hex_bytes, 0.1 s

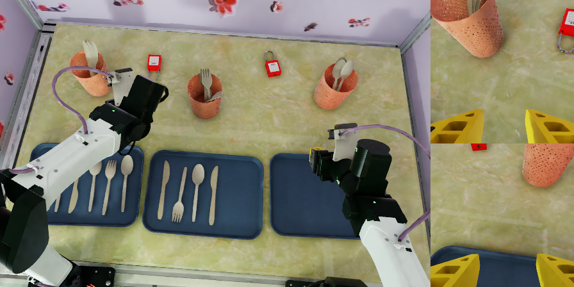R 283 763 261, -7 68 73, 100 0 10, 46. L -220 758 379, -36 70 62, 92 19 33, 33. Camera 879, 1 94 34, 100 -1 0

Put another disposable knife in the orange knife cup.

8008008008008008007EE7918617C17C878A82FA85
